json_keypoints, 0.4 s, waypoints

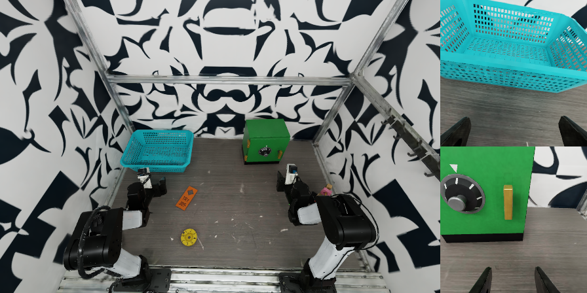R 432 -284 104, 97 2 -23, 3 -100 2, 46. L 385 343 90, 92 1 -40, 7 -99 14, 94. Camera -60 27 873, 65 0 -76, 2 -100 1
{"right": {"points": [315.8, -287.2, 132.1, 431.5, -251.5, 103.3, 433.4, -317.4, 104.7]}, "left": {"points": [274.8, 341.3, 138.3, 388.9, 286.3, 98.2, 380.8, 399.0, 82.7]}}

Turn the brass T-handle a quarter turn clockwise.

{"right": {"points": [340.3, -287.7, 145.1, 456.6, -244.1, 138.9, 462.6, -309.1, 139.2]}}
